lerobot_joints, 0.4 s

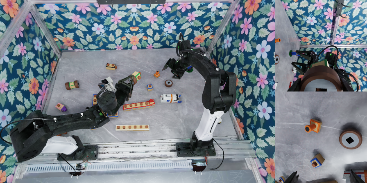R joints 6 108 89 -50 -19 43, 427 -202 132, 26 35 -90, -49 -76 -44, 74. L joints -55 74 30 45 -25 -88, 285 23 260, 87 -50 0, -1 -2 100, 52. Camera -148 10 877, 51 -2 -86, -3 -100 1
{"right_j1.pos": 5.9, "right_j2.pos": 107.8, "right_j3.pos": 88.8, "right_j4.pos": -50.1, "right_j5.pos": -18.9, "right_j6.pos": 43.5, "right_grip.pos": 77, "left_j1.pos": -54.6, "left_j2.pos": 73.7, "left_j3.pos": 30.4, "left_j4.pos": 44.8, "left_j5.pos": -24.9, "left_j6.pos": -88.2, "left_grip.pos": 54}

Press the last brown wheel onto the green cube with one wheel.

{"right_j1.pos": 3.8, "right_j2.pos": 117.7, "right_j3.pos": 98.7, "right_j4.pos": -61.7, "right_j5.pos": -16.8, "right_j6.pos": 59.6, "right_grip.pos": 76, "left_j1.pos": -54.6, "left_j2.pos": 73.7, "left_j3.pos": 30.4, "left_j4.pos": 44.8, "left_j5.pos": -24.9, "left_j6.pos": -88.2, "left_grip.pos": 11}
